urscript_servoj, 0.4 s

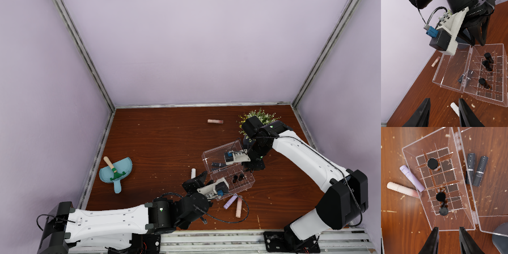R joints 28 90 80 -75 -13 -68, 249 -141 143, -3 24 -97, 100 8 -1, 25. L joints -80 61 41 -7 -46 22, 171 18 221, 82 -48 -32, -56 -52 -64, 37. Camera -115 67 868, 63 1 -78, -1 -100 -2
servoj([0.4924, 1.5644, 1.3976, -1.3042, -0.2325, -1.1914]) # right
rq_move(184) # right
servoj([-1.4040, 1.0667, 0.7103, -0.1271, -0.8116, 0.3793]) # left
rq_move(151) # left

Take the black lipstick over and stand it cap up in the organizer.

servoj([0.4912, 1.5478, 1.4073, -1.3315, -0.2344, -1.1926]) # right
rq_move(185) # right
rq_move(149) # left
